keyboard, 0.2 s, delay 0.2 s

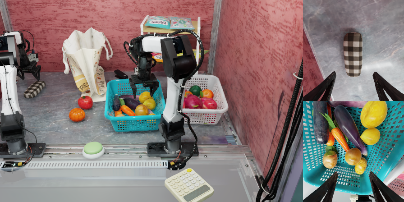R -36 623 1083, -7 100 5, 95 5 30, 74. L -636 667 1336, 4 98 22, 99 -1 -16, 85. Camera 761, 0 52 86, 100 0 0

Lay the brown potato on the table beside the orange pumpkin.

R> a23 f1 s13 k1 e2 j1 x1 L> x1
